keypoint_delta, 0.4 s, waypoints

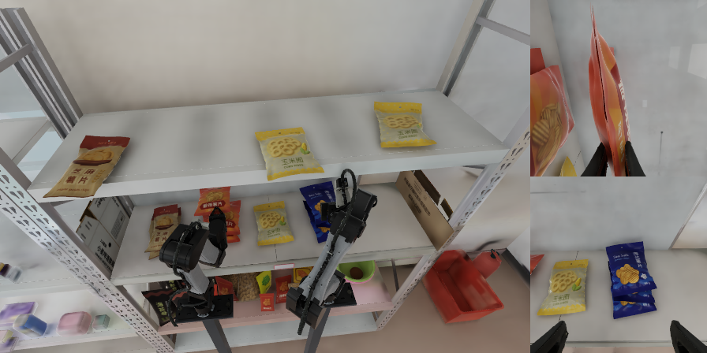R 227 745 631, -7 53 85, 100 -1 9, 93. L -236 908 752, -20 6 98, 3 -100 7, 18. Camera 1068, -2 69 73, 100 3 0

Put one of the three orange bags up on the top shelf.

R500500500 L501496498501494499501485503
